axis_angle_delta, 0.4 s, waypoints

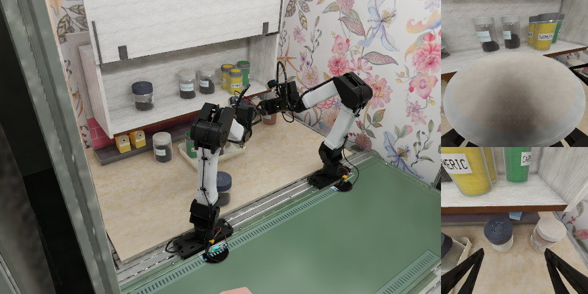R 408 -292 164, 92 -4 -40, -4 -100 0, 91. L 339 -26 196, 94 -27 -22, -29 -96 -5, 79. Camera -668 694 866, 69 -47 -54, -56 -83 0

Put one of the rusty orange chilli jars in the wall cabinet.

right position: -0.7 -2.3 -3.1; rotation: -0.04 -0.48 -0.88 14.8; gripper: 9.2
left position: 3.1 5.8 4.9; rotation: -0.39 -0.28 0.88 7.8; gripper: 6.0
